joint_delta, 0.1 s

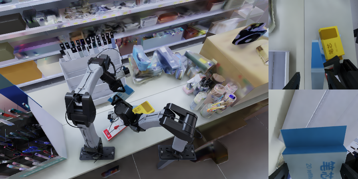R joints 64 97 41 35 42 -105, 288 101 135, 90 33 -27, 5 55 83, 85. L joints -9 104 97 -79 36 57, 331 81 191, -4 -58 -81, -91 -31 27, 47. Camera -154 2 886, 56 1 -83, -1 -100 -2

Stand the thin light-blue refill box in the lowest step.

R500500500500500500459 L498484485507505492499
